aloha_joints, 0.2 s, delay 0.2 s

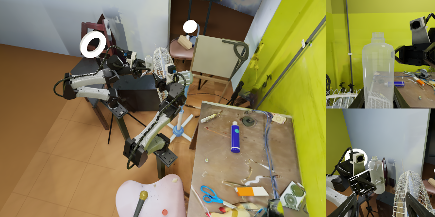R joints 6 44 49 11 -69 21, 183 -54 422, 25 96 10, 96 -24 -10, 72. L joints -28 33 28 24 26 -9, 195 43 379, 54 -79 30, -83 -56 1, 37. Camera -278 -524 1127, 38 37 -85, 70 -71 0
[-0.492, 0.580, 0.493, 0.417, 0.455, -0.161, 0.40, 0.096, 0.771, 0.852, 0.195, -1.201, 0.360, 0.77]

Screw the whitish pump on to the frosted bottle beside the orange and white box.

[-0.532, 0.550, 0.533, 0.232, 0.503, -0.066, 0.00, -0.068, 0.589, 0.706, -0.163, -1.172, 0.409, 0.78]
